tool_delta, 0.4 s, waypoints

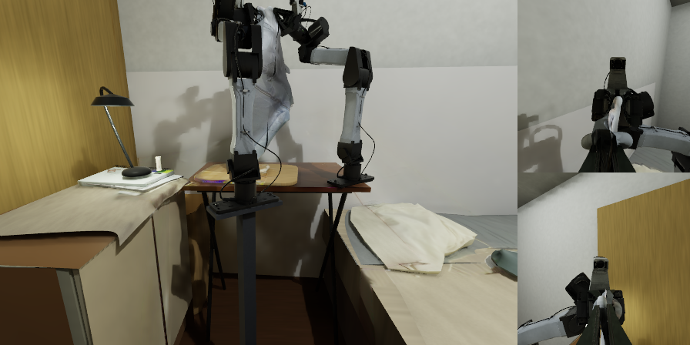R 62 -373 1033, -80 -46 -39, -45 1 89, 8. L 8 -350 1012, 78 -27 56, 57 -3 -82, 10. Camera 262, 0 24 97, 100 0 0

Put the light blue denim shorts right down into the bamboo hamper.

R500500500500499500527 L501500500500500500490
